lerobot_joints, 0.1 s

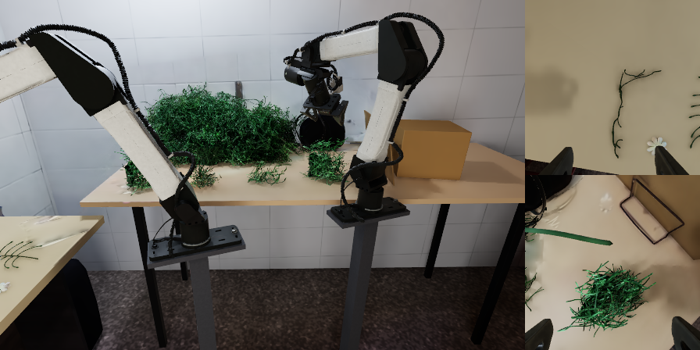R joints 18 78 71 -73 37 75, 269 -247 266, 31 -53 -79, -87 -50 0, 93. L joints 92 116 94 -41 5 9, -1 725 170, 7 45 -89, 99 -15 0, 64. Camera -587 265 471, 88 -29 -38, -32 -95 -1
{"right_j1.pos": 18.4, "right_j2.pos": 78.4, "right_j3.pos": 71.0, "right_j4.pos": -73.4, "right_j5.pos": 36.9, "right_j6.pos": 75.4, "right_grip.pos": 98, "left_j1.pos": 91.7, "left_j2.pos": 116.0, "left_j3.pos": 93.8, "left_j4.pos": -41.0, "left_j5.pos": 4.9, "left_j6.pos": 9.4, "left_grip.pos": 68}

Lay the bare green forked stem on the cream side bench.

{"right_j1.pos": 18.4, "right_j2.pos": 78.4, "right_j3.pos": 71.0, "right_j4.pos": -73.4, "right_j5.pos": 36.9, "right_j6.pos": 75.4, "right_grip.pos": 100, "left_j1.pos": 92.0, "left_j2.pos": 112.4, "left_j3.pos": 96.3, "left_j4.pos": -50.1, "left_j5.pos": 5.3, "left_j6.pos": 9.5, "left_grip.pos": 70}
